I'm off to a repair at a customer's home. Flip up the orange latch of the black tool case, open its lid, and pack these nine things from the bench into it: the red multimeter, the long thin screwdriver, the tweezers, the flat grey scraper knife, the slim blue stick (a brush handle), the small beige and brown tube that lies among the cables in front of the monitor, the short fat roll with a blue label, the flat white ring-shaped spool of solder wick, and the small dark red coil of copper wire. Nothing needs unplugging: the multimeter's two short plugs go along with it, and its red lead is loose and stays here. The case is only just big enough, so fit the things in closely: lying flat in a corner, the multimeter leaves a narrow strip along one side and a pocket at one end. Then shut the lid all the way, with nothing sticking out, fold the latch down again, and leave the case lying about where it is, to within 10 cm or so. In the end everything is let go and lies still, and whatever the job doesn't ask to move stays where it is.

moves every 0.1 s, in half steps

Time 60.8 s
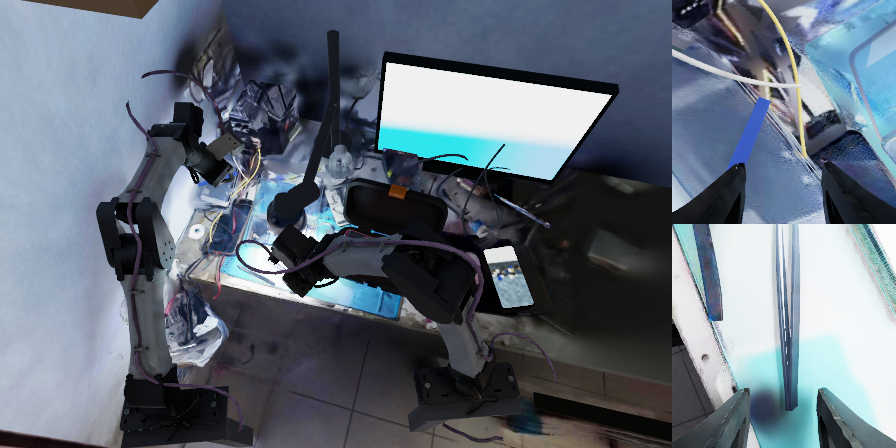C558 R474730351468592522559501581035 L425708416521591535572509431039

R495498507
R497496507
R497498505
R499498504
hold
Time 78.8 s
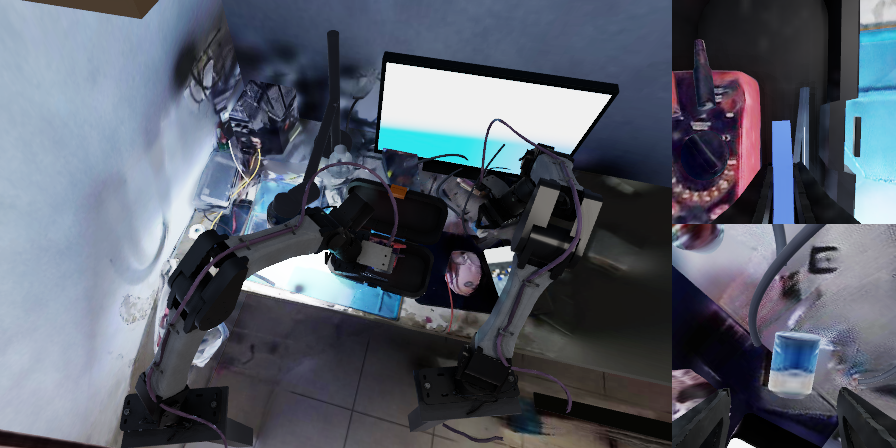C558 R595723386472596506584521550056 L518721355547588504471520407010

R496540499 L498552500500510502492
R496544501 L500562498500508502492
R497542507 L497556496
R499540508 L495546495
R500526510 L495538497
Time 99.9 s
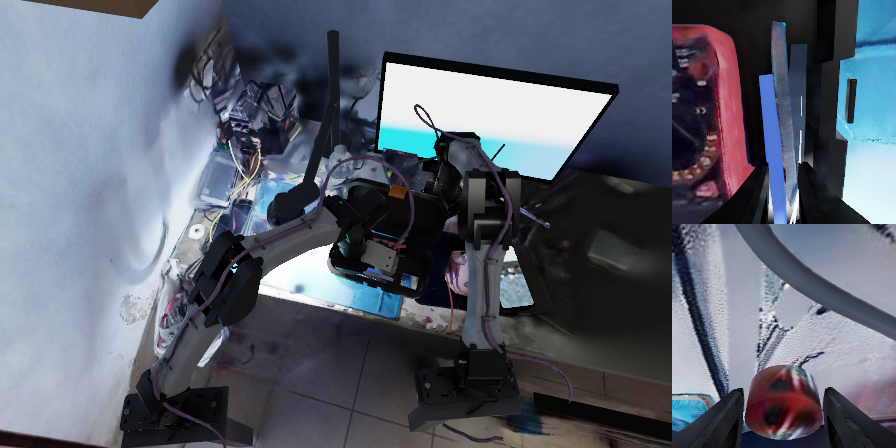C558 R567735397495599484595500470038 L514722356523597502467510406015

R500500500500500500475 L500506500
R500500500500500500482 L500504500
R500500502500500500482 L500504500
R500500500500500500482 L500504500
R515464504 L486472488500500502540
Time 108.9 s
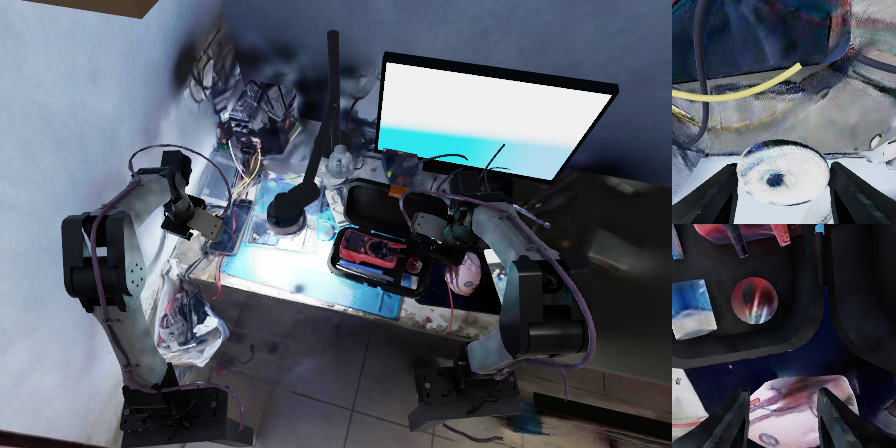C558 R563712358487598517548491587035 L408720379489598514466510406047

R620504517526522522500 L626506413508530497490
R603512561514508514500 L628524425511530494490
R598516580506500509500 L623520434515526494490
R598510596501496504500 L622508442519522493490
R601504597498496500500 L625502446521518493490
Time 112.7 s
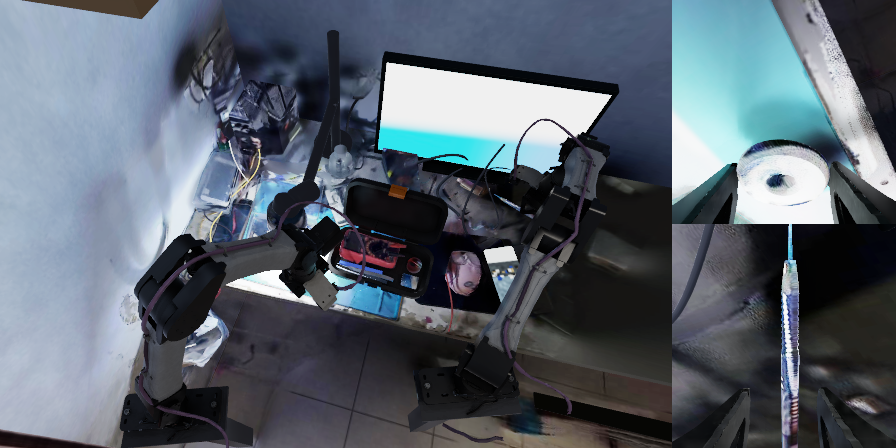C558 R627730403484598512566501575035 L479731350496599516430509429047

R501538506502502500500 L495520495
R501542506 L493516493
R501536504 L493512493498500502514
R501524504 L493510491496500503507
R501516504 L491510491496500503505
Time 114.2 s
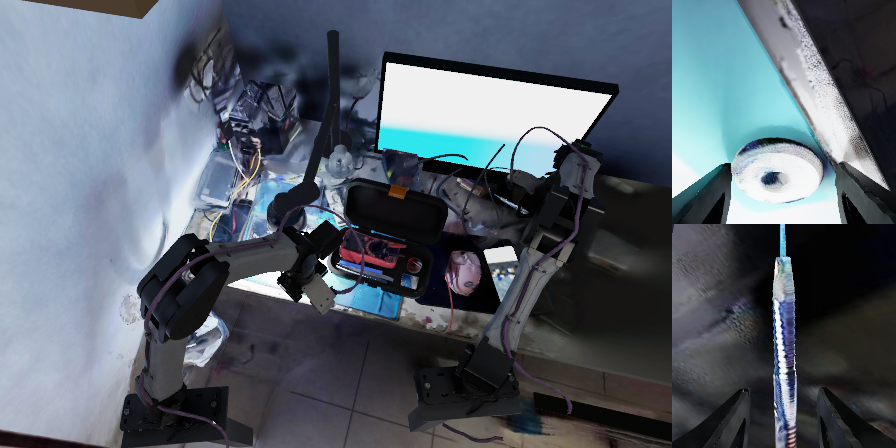C558 R627735403484598513566501575035 L477733348494599514430505429054

L507454503
L509452507505500495500
L511454506505500495500
L511458508507500495500
L511460508507500493500
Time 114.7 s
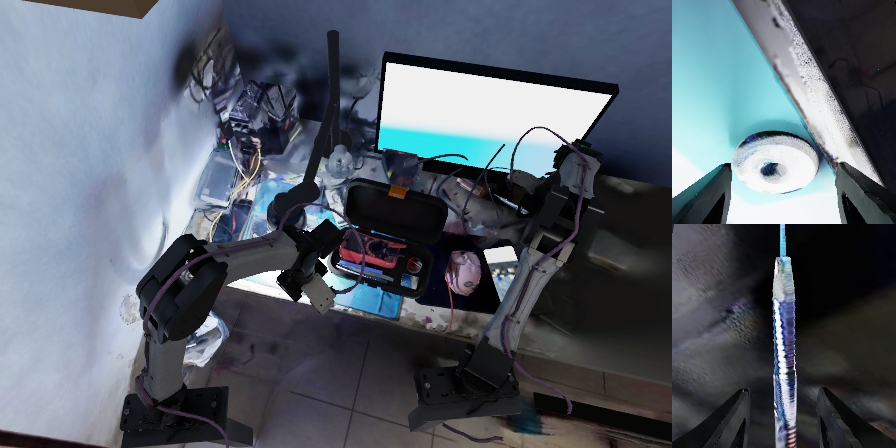C558 R627735403484598513566501575035 L477731348493599513430504429054

L511462508505498493500
L511464508505498493500
L509470509505498495500
L505482505
L500494500
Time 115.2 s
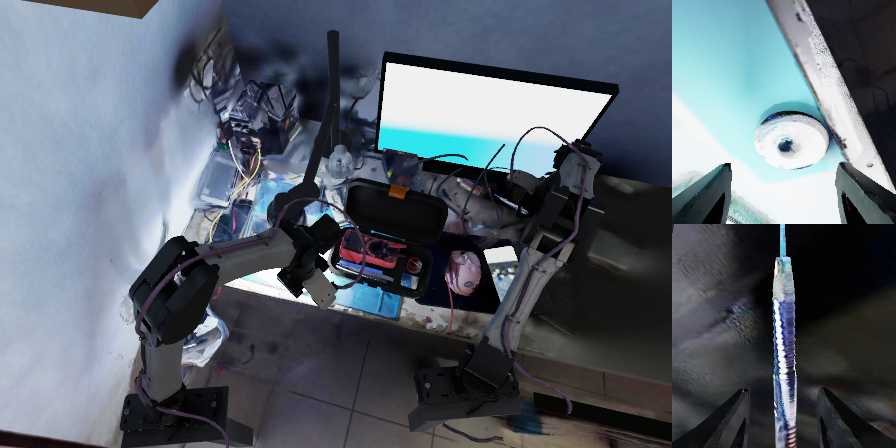C558 R627735403484598513566501575035 L479726349496599516430508429054

hold
hold
hold
hold
R500500500500500500466
R500500500500500500466
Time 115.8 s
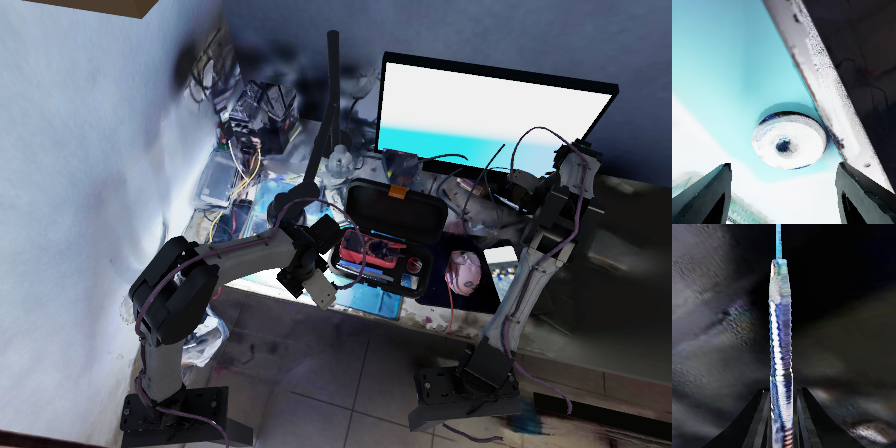C558 R627735404485598514566500575013 L479726348495599515430508429054

R499500496498500500486
R499500496498500500490
R499500496500500500490
R499500496500500500490
R499458484 L489486467500498498500
R502414471 L477470433500494498500
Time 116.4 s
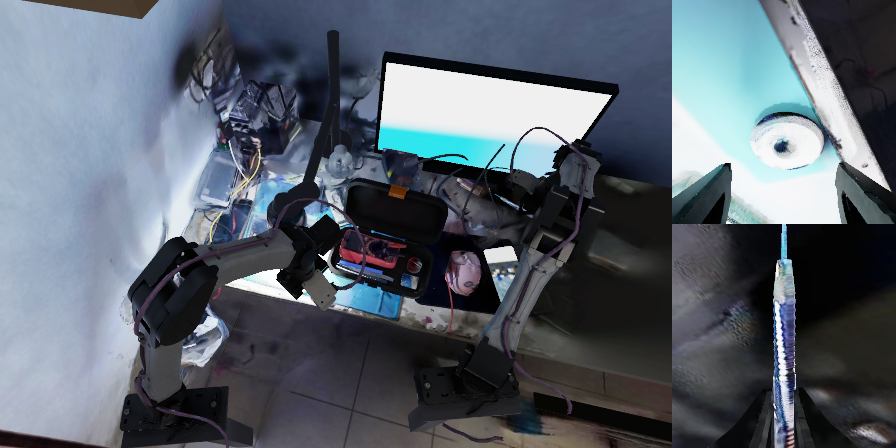C558 R627735403484598513566500575011 L478726346495599516431508428054

R491400459498496500491 L458452426500470490537
R481386454500492498491 L444442440501448484537
R474388453507490495491 L434448466502426477519
R471398456511486492491 L428458479498414474500
R460416454513482492491 L427464485496408472500
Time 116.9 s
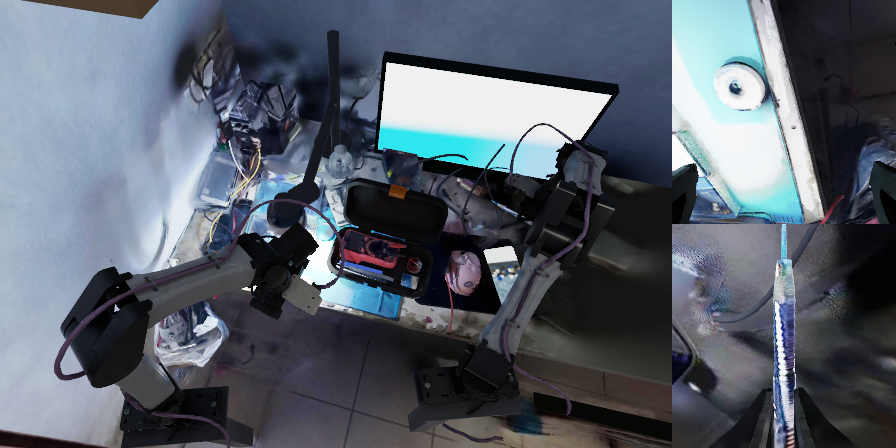C558 R620727392480598506564508577011 L468713338502598521460520411089

R457428458515480492491 L431464487495406470500
R440434451517474491491 L433462488495406470500
R426432445519470491491 L433460488495406470500
R419430438519468491491 L434460490497406468500
R417430438521466491491 L432460491497408468500
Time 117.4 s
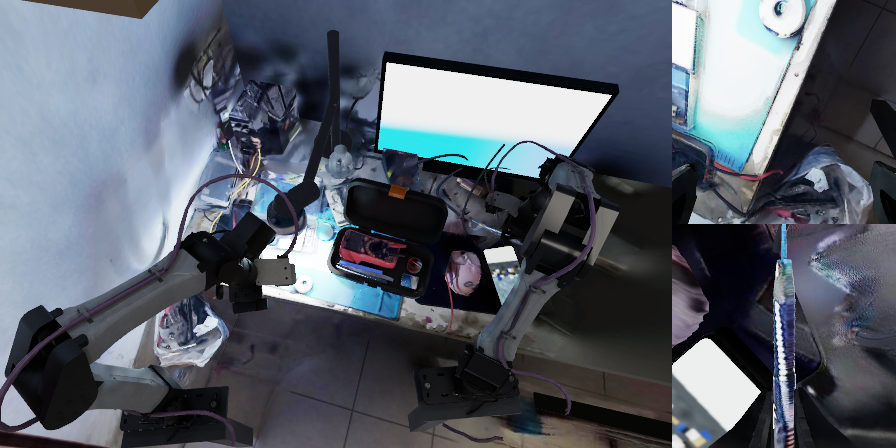C558 R603722375478597502551510585011 L454701337508596527519525405089

R417434438521466493491 L430458495499408468500
R415440435519468493491 L431456499499408470500
R407446440517470495491 L430454503499408470500
R400452445517474495491 L430452507501408469500
R390460459515480496491 L429444513505408469500
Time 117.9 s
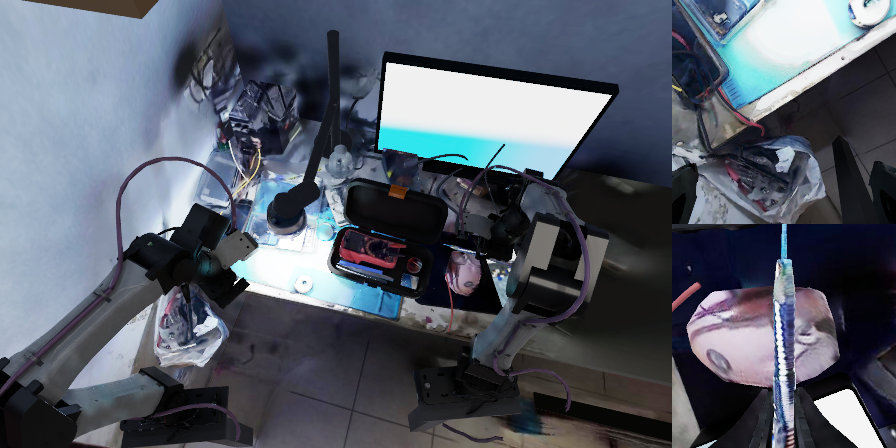C558 R581717359479598500533507594011 L440691338508593536572519433089

R382468470514488498491 L432434519509410468500
R378474487514498498491 L430432521511410468500
R376480497512508498491 L430434521509410468500
R373482504512514500491 L436442518507418470500
R374482508512518500491 L444448515508426474500
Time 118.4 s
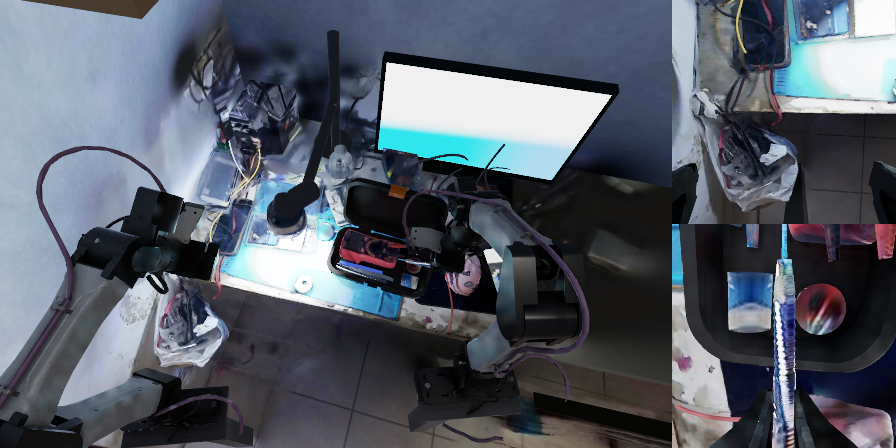C558 R553717352480598498523506597011 L427677341503589545598505483089

R376482510512520500491 L457462511507442479500
R374480512514520500491 L465472510506454485500
R379484517514520500491 L477484508503470491500
R380492523512520500491 L485492508503482495500
R405498537512520502491 L489496510502490500500
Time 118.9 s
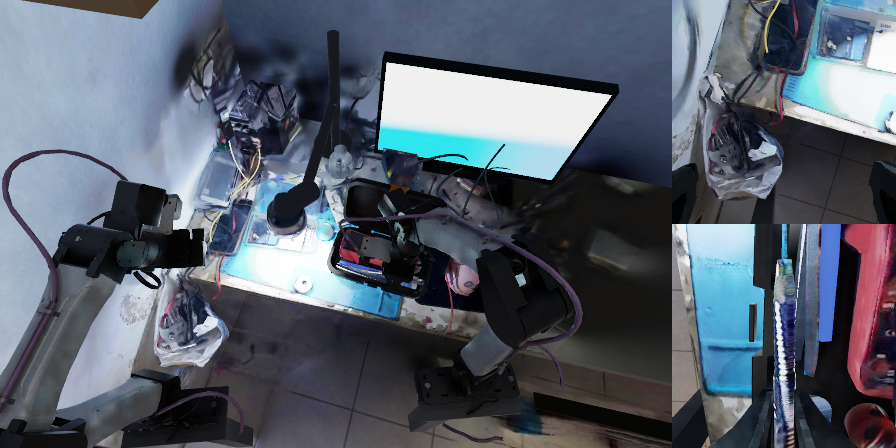C558 R527720348482598498525507597011 L423673341501588547600497504089

R423498551515520504491 L489498510502492502500
R448492553517516505491 L489498510502494502500
R460486551517512505491 L490496512502494502500
R471476545517508505491 L492496511
R478470540517506505491 L494498511
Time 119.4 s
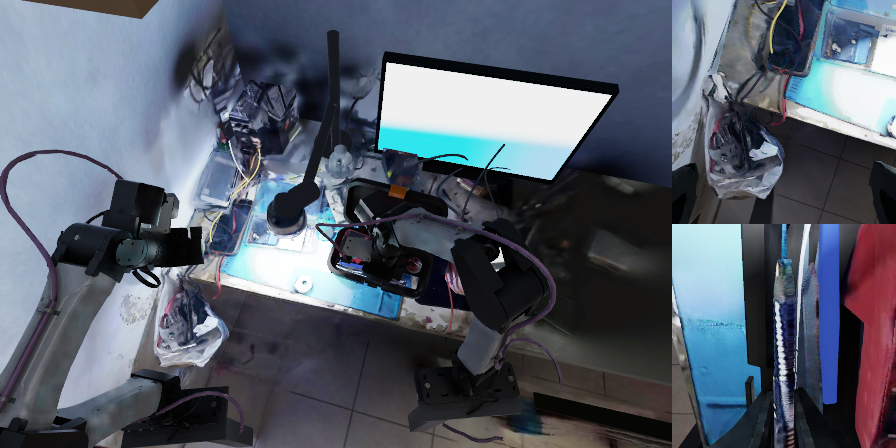C558 R520725350483599499531506595011 L422673342499588547600497507089

R484468537517504505491 L497500509
R487468534515502506491 L499500506
R487468532515502506491 L501498504
R489468532515502506491
R490472528513502504491
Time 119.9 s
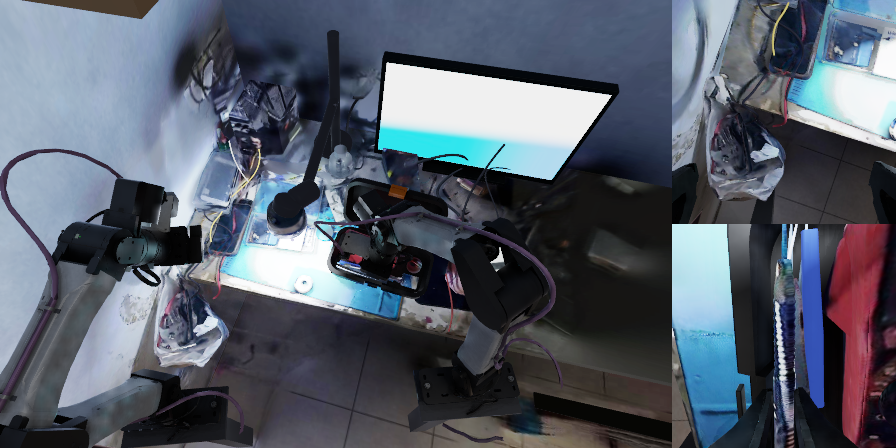C558 R519723353482598502532504595011 L421673342499588548600497508089

R493478519511500504491
R498482512507500503491
R499488506
R498492502
hold
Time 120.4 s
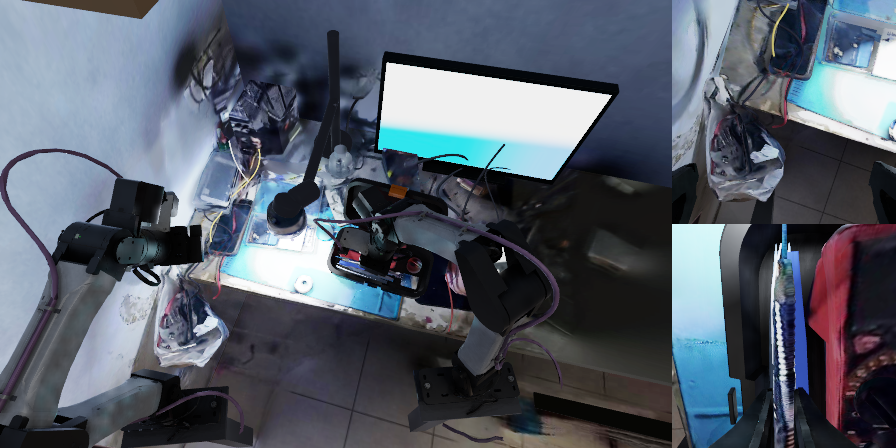C558 R518721355481598506532501595011 L421673342499588548600497508089

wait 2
R502522500
R502540500500498500491
R503544495
R505552491
R506556489495496497491
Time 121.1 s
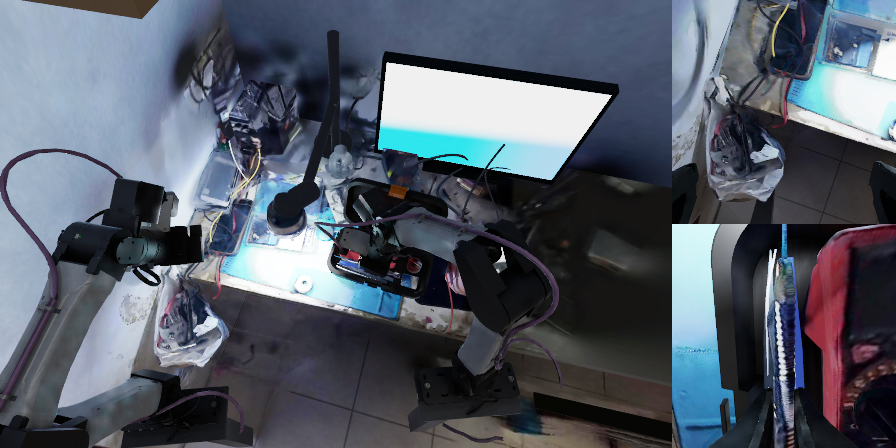C558 R517723356479597508532499595011 L421673342499588548600497508089

R506550489493496495491
R508542487493498495491
R506532489493498495514
R508530489493498497506
R508530487493498495500
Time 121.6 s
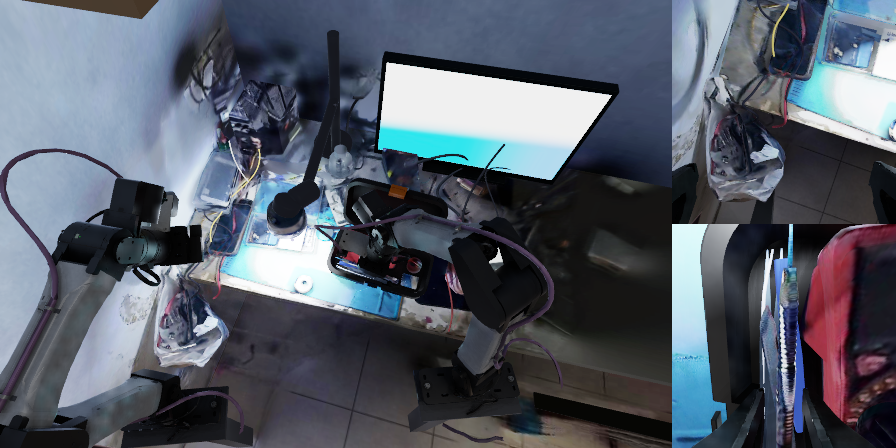C558 R517725356479597509532498595018 L421673342499588548600497508089

R508530485493498495500
R510526484493498495500
R508518489495498497500
R503506495
R502494498
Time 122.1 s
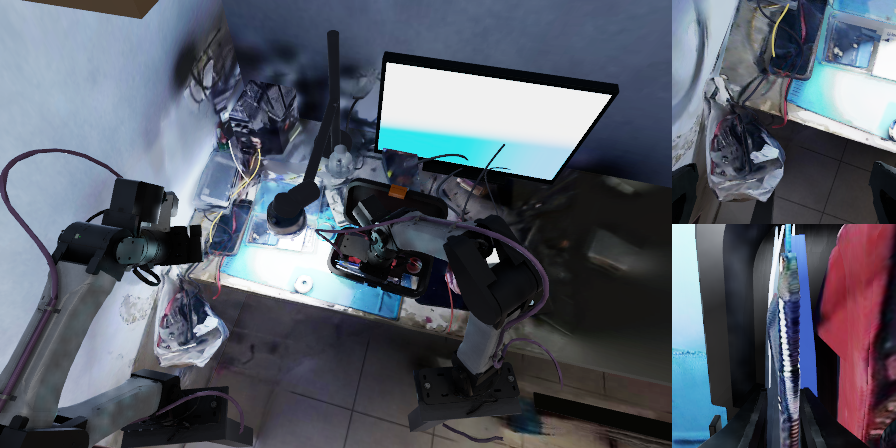C558 R518729354481598506531500595017 L421673342499588548600497508089

R502486498
R504468497
R504450497
R502450500
R499452506
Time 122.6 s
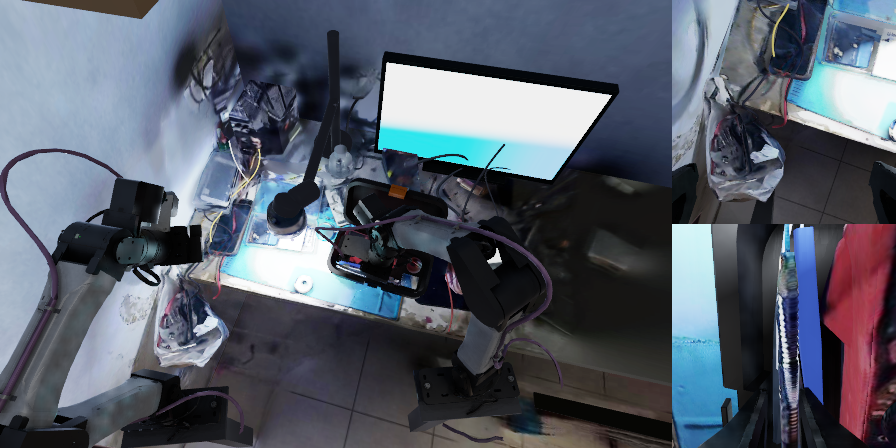C558 R519726353482598504531501595017 L421673342499588548600497508089

R499464508
R499474506
R497474509
R497474509
R497476509
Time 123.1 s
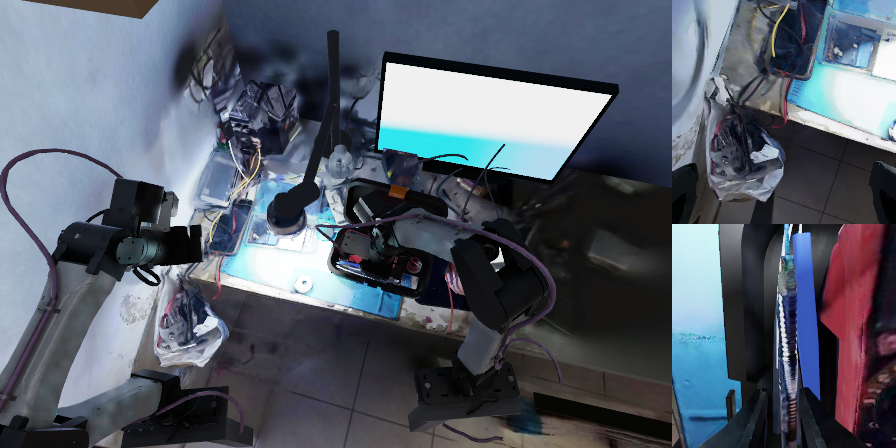C558 R519724353482598505531501595017 L421673342499588548600497508089

R497482507
R498492502
hold
hold
hold
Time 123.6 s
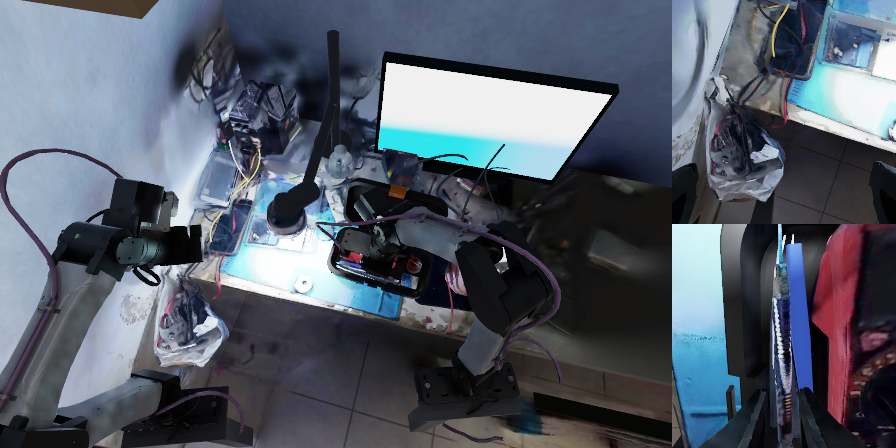C558 R519722354481598506531500595017 L421673342499588548600497508089

R484478490500510500500
R468452479500520500500
R430466467500538502519
R400492457503554504519
R389528451498568502539
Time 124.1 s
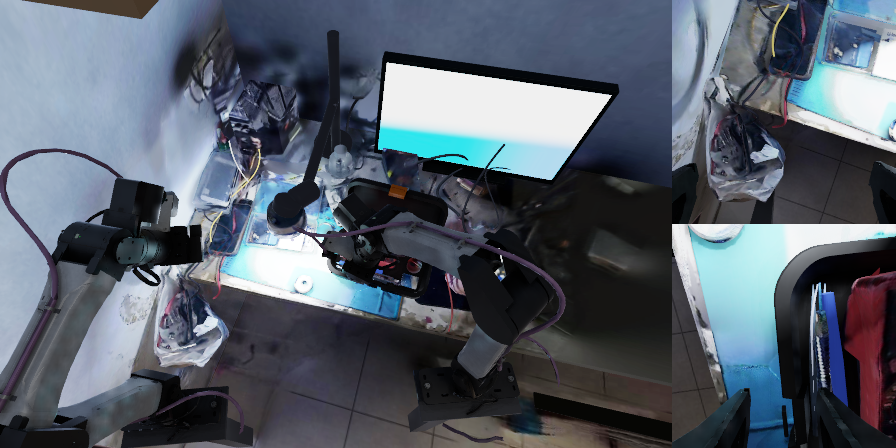C558 R507717347480598509542500591042 L421673342499588548600497508089

R386546457500578500529
R390554461500580502515
R392550460505578503500
R409540488505566505500
R422536519505554505500
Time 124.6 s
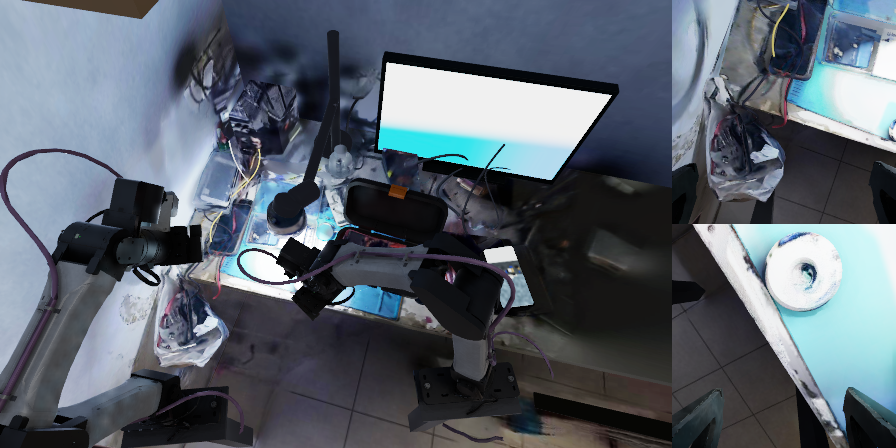C558 R486725336485598513571501571063 L421673342499588548600497508089

R447528549505540505500
R469522560506526501500
R486518551506516499500
R492518542504510497500
R498520523503506495500
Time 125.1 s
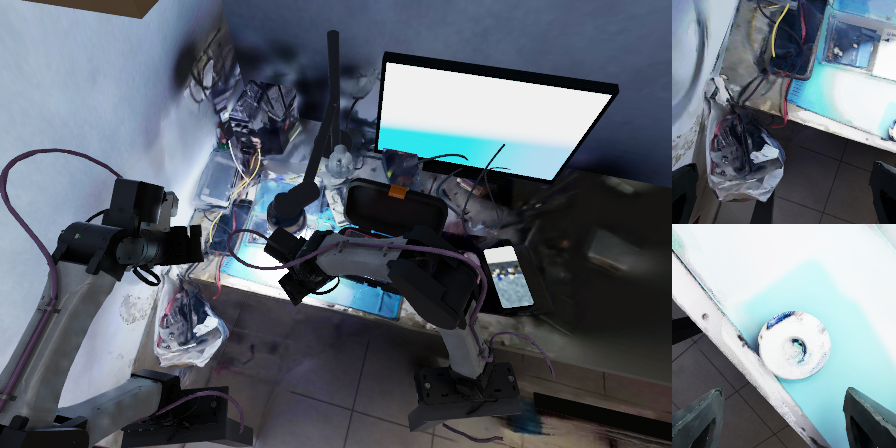C558 R480726344484597517579502561063 L421673342499588548600497508089

R500520512501504496500
R503520506501502496500
R505520505501502496500
R503520506
R503520506501502496500
R503518506
R501512506
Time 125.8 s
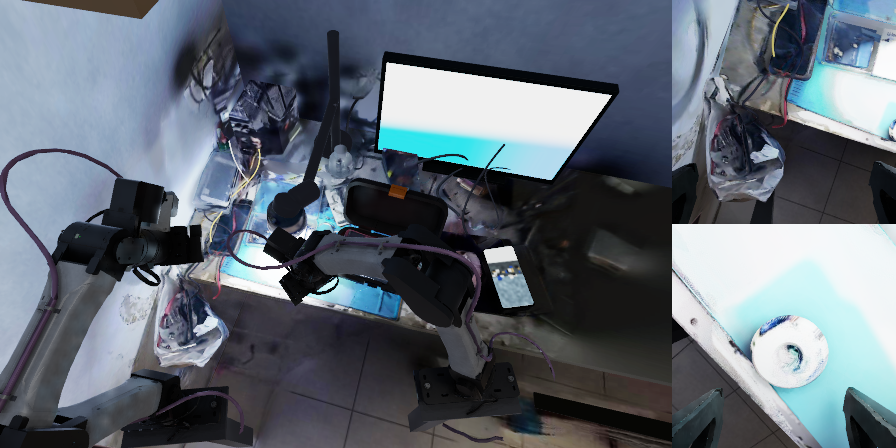C558 R480728345486598517580501560063 L421673342499588548600497508089

R499504506
R499500504
hold
hold
hold
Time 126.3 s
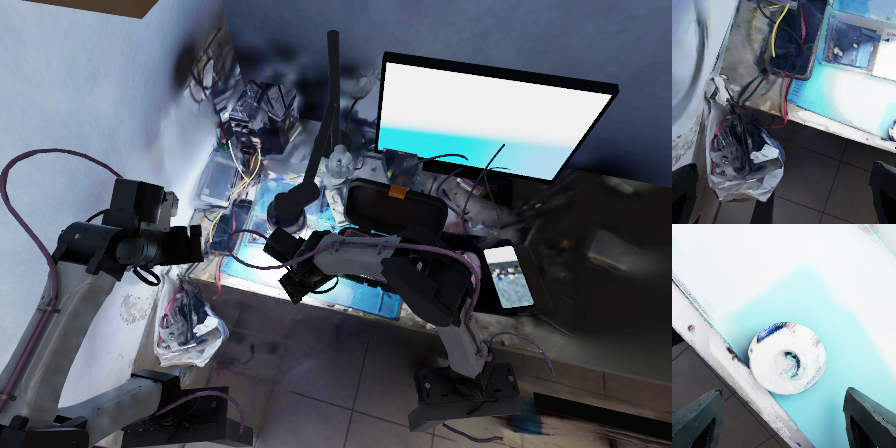C558 R480728346486597518580500560063 L421673342499588548600497508089

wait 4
R498510502
R497518507
R495524509
R495516507
R493512507
R489508508
